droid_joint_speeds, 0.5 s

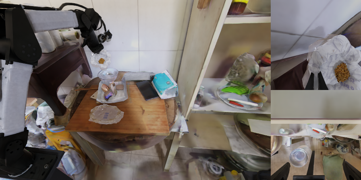R joints -13 78 100 -85 -5 -11, 277 -446 308, 47 0 -88, 0 -100 0, 92. L joints -12 129 123 -49 -17 37, 571 324 169, 61 17 -77, -50 -67 -55, 5. Camera -90 -5 418, 76 13 -63, 12 -99 -6

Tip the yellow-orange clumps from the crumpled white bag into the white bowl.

[0.00, 0.00, 0.00, 0.00, 0.00, 0.00, 0.00, -0.23, -0.27, -0.90, 1.08, -0.55, 0.44, 1.00]
